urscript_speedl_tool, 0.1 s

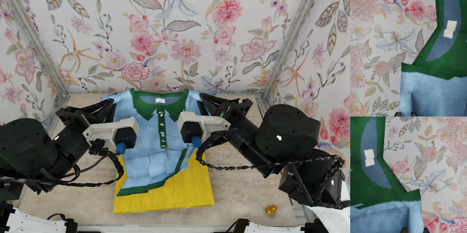R 63 326 320, -57 2 82, 25 -95 20, 12. L -138 328 305, 42 5 91, 23 96 -16, 8. Camera 877, 0 77 64, 100 0 0

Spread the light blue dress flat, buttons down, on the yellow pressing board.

speedl(in_tool([-0.003, 0.006, -0.009, 0.00, 0.00, 0.00]), a=5) # right
rq_move(234) # right
speedl(in_tool([0.000, 0.000, 0.000, 0.00, 0.00, 0.00]), a=5) # left
rq_move(238) # left
